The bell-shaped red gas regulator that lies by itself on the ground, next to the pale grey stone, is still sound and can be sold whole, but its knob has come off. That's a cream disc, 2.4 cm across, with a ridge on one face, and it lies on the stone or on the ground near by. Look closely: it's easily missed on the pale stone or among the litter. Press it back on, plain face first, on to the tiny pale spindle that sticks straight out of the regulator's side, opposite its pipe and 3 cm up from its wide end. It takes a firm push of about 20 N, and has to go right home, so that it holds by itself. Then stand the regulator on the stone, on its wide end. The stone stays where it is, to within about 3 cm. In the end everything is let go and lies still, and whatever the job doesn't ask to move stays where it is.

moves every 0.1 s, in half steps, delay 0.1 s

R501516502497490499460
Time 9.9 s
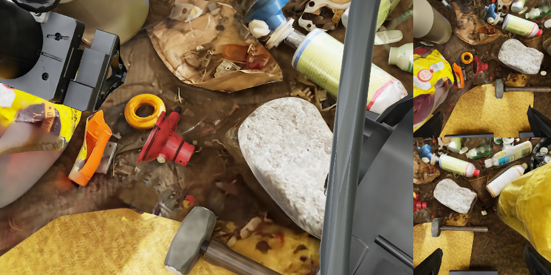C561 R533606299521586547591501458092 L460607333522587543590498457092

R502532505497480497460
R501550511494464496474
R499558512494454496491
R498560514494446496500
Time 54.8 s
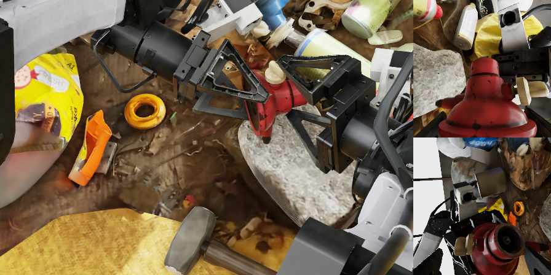C561 R509644347431518570512598486091 L501650344584528454515406470085

R486514513494502501500
R490514511
R491514509
R491514509
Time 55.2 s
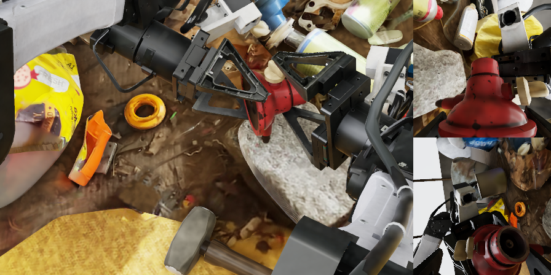C561 R508644348432518571511598485091 L501650344584528454515406470085

R491514509
R491514509
R494514505
R497512503
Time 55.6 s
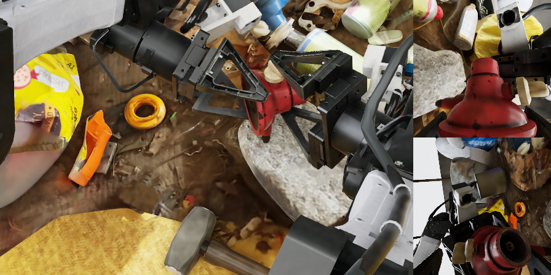C561 R507644348432519570511598485091 L501650344584528454515406470085

R501510502
R501506502
hold
hold
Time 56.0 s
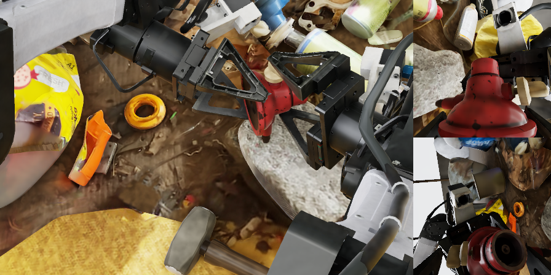C561 R507645348432520570511598484091 L501650344584528454515406470085

hold
hold
R500500500502500499460
R500500500502500499460
R500496500500500500460
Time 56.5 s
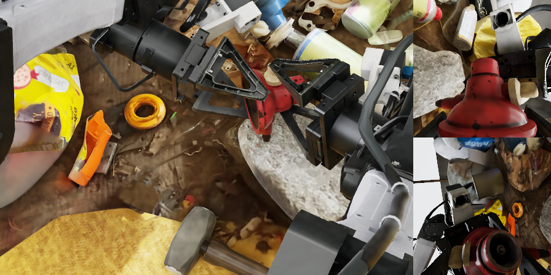C561 R507646349432520571512598483072 L501650344585527454514406470085

R497496499500500500460
R499496498502500499460
R499496498500498500460
R499496498
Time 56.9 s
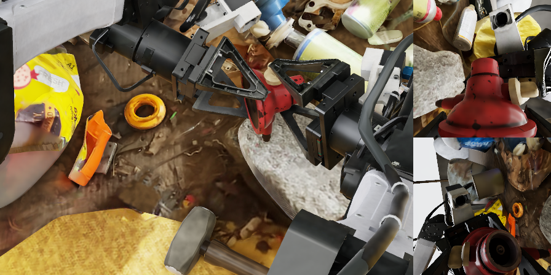C561 R507646349432520571512598483072 L501650344585527454514406470085

R500496500
R500494500
R500494500
R500494500
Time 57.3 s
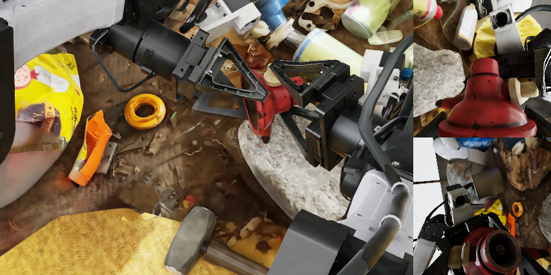C561 R507646348432520571511598482072 L501650344584527454515405471085

R500494500
R500494500
R500494500
R498494501
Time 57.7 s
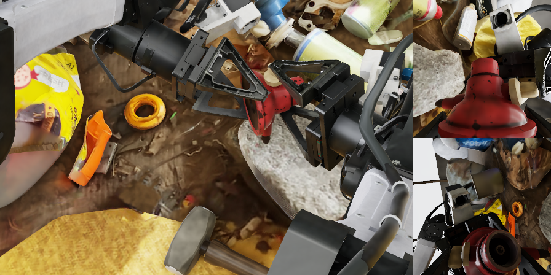C561 R507646348432521570511598482072 L501650344584527454515405472085

R500494500
R500494500
R500494500
R500494500
R500496500 L499500498502500499514
R500496500 L499500498500500500508
R500496500 L499500498501500502507
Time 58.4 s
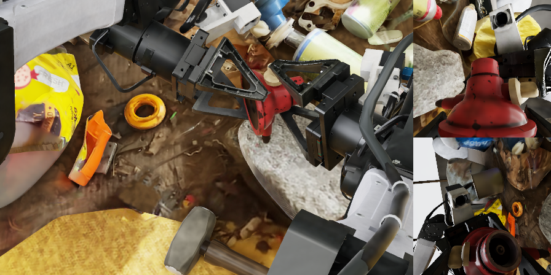C561 R507646348432521570512598483072 L501650344585527454514405471088

R500496500
R501496502
R501496502
R513498505 L489494505
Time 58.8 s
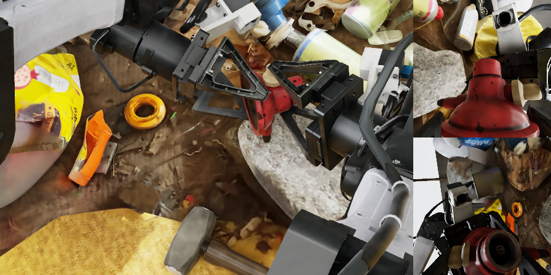C561 R506646348432520570513598484072 L501651344584528454515406471091

R527500507499502503490 L478490510
R532498507504502485490 L468482526
R533502505510502469490 L462478546510500493500
R534504502518502452490 L466484561514490492500
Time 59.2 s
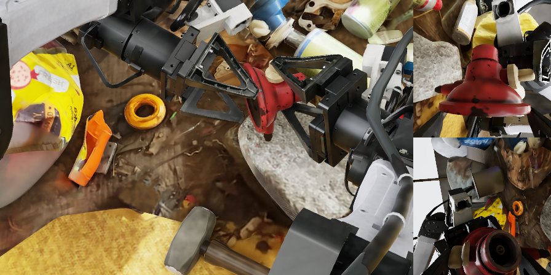C561 R507645348431522569513597482072 L497647343584527452518404476091

R537500505524502441490 L474492563515480493500
R537498505526504436490 L486486561507472497500
R537490505527504433490 L491468552492464501500
R536488501527504433490 L496460539482468504500
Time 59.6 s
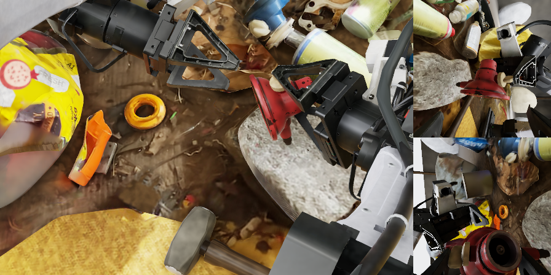C561 R509647348435533569534593487072 L493647355589528466515408464091

R532492498525504434490 L496464526472472506500
R529498496521504435490 L497486512472482506500
R523510492516504438490 L495498504475490507500
R518522485513504441490 L495500502483494506500
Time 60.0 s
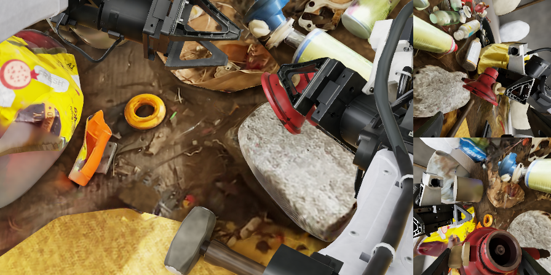C561 R513645348447541574560580499072 L494642359593527475519407470091

R511532482511504442490 L495498504492496501500
R508534483510502440490 L496496506
R508534483510504440490 L496496506
R510534482510504440490 L495496504
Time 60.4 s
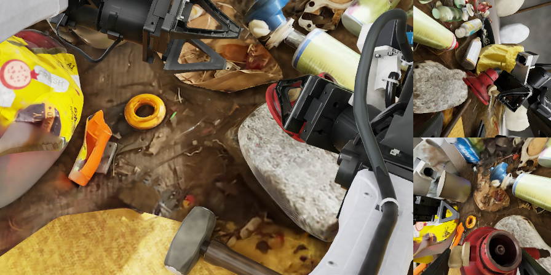C561 R514647346459548578579561505072 L493642359593528475521405475091

R509538481510506440490 L497496503
R509540481508506441490
R509542481508506441490
R510544482508508441490
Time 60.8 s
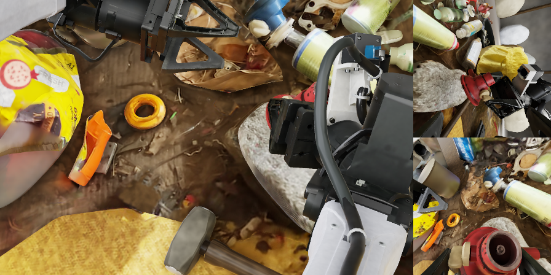C561 R513651344471550581592537510072 L493642359593528476522405476091

R510546482508508441490
R509550481507510442490
R509552481507510442490
R511550482504512452490
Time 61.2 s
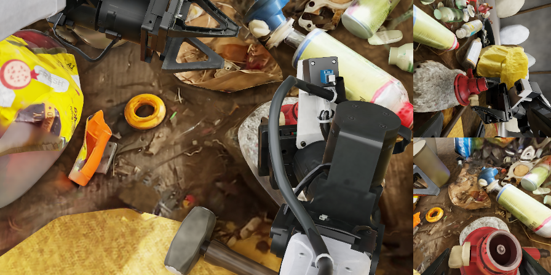C561 R511657343484549586599510513072 L493642359593528476522405476091

R517546484500512462490
R519542485497512473490
R518540487495512480490
R516544486494510487490
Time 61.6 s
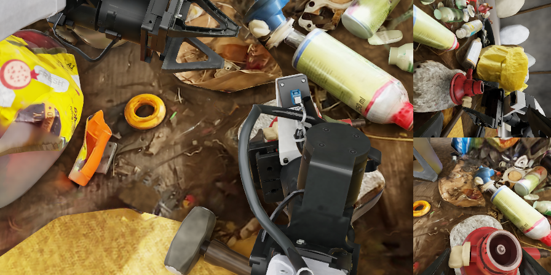C561 R511660342493546588599492512072 L493642360593528476522405476091

R514546487492510493490
R514546487491510495490
R512544488491510495490
R511542486493510494490
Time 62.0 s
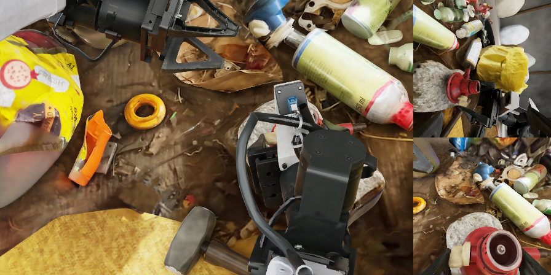C561 R511663342494546588599490512072 L493642360593528476522405476091

R511536486493508494490
R511532486491508495490
R512528488492508497490
R512526488494508496490
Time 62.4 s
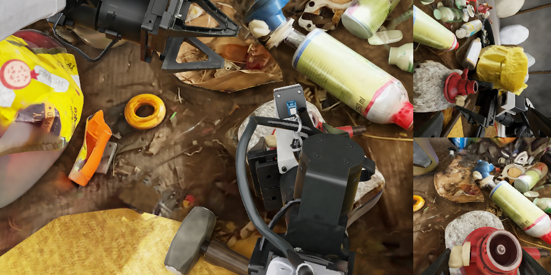C561 R511664342494546588599489512072 L493642359593527476522405476091

R512526488494508496490
R512528488492508497490
R510524489494508496490
R508512494497506497490
R505506498
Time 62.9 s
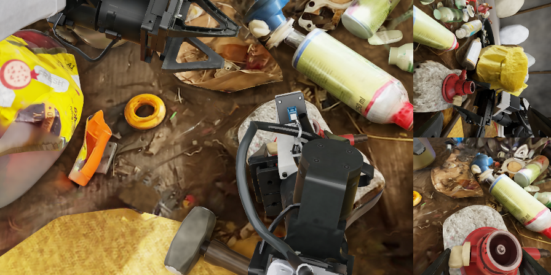C561 R512667341496549587599489510072 L493642359593527476522405476091

R504504498
hold
hold
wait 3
R499502498500500500514
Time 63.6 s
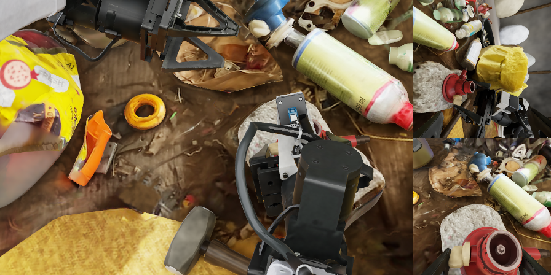C561 R512667341498549587599488509072 L493642360593527476521405476091

R501500497498502501513
R500498496498500501519
R498496495498500501509
R497484479
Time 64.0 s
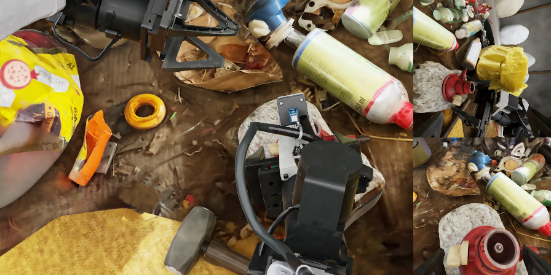C561 R513667340499549587599488508089 L493642360593527476521405476091

R497472464
R497446444
R499430435506496499500
R503420439509498500500
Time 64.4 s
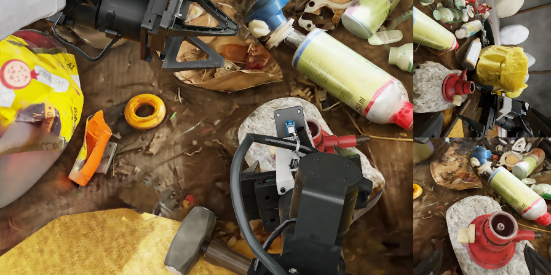C561 R512665333500552585599488508091 L493642360593527476521405476091

R498420448509494500500
R493446470508492503500
R492466488508492503500
R493484499504492505500
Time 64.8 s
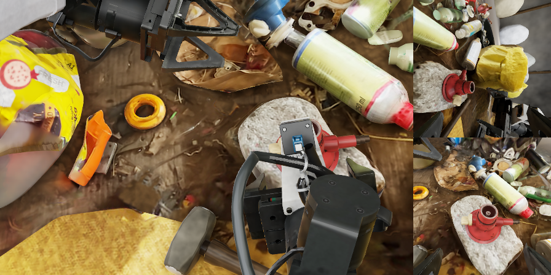C561 R513655325501550586599486506091 L493642360593527476521405476091

R493488499502494504500
R493486499503494503500
R494484501503496503500
R496482502505496502500
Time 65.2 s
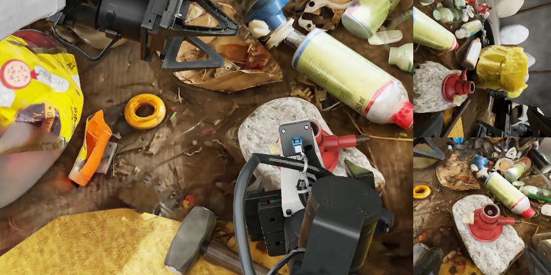C561 R513655325500551586599487508091 L493642360593527476521405476091

R497486503
R499490503
R500490504
R502492504
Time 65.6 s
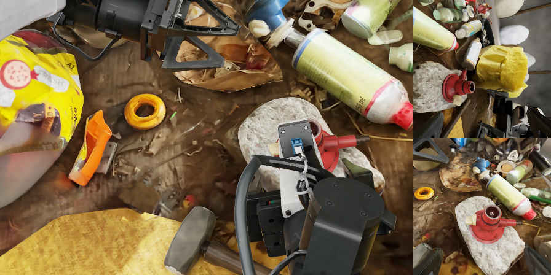C561 R512654325498550587599488509091 L493642360593527476521405476091

R502492504
R503494503
R503496501
hold
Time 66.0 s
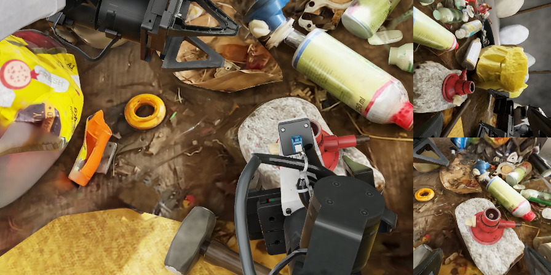C561 R512653325498549587599488509091 L493642360593527476521405476091

hold
hold
hold
hold
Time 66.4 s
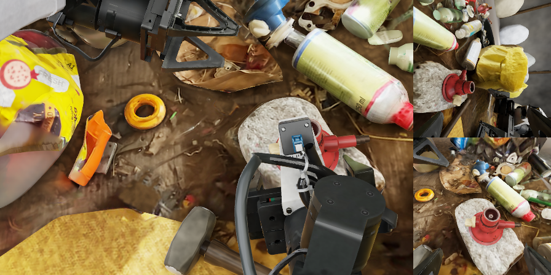C561 R512653325498549587599488509091 L493642360593527476521405476091

hold
hold
hold
hold
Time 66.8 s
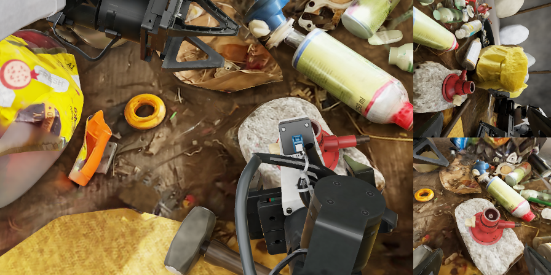C561 R512653325498549587599488509091 L493642360593527476521405476091

hold
hold
hold
hold
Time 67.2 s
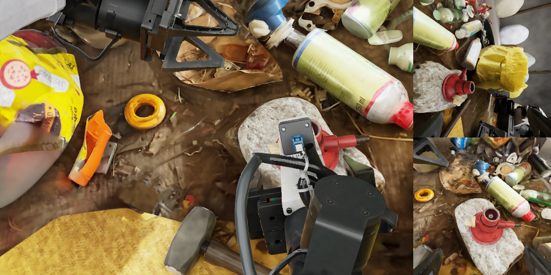C561 R512653325498549587599488509091 L493642360593527476521405476091

done
